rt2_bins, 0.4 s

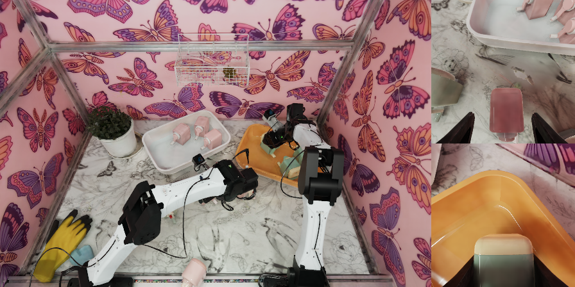R 557 -288 79, 50 33 -80, 55 -83 0, 55. L 310 -9 122, 55 44 -71, 61 -79 -1, 67. Camera -132 -60 879, 64 1 -77, 0 -100 -1

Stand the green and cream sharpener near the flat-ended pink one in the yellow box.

0 128 128 128 128 128 128 213 128 128 128 128 128 128 71
